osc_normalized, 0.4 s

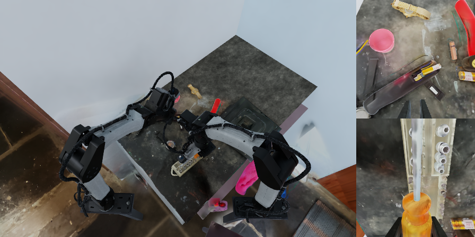R 211 -71 81, -3 -2 -100, 77 64 -3, 31. L 382 57 120, 53 -37 -77, -54 -84 3, 11. Camera -107 -3 936, 49 3 -87, 3 -100 -2

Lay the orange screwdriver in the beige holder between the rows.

[0.019, 0.011, -0.093, -0.003, 0.004, 0.012, 0.66, 0.000, 0.000, 0.000, 0.000, 0.000, 0.000, 0.78]
